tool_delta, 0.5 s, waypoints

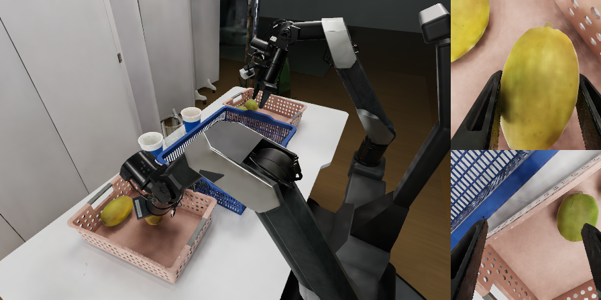R 120 420 831, -33 94 -11, -23 3 97, 72. L -190 521 415, -39 82 42, 86 16 49, 56. Camera 561, 0 62 79, 100 0 0

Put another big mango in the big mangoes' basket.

R574357524514512492501 L498503508500501500512
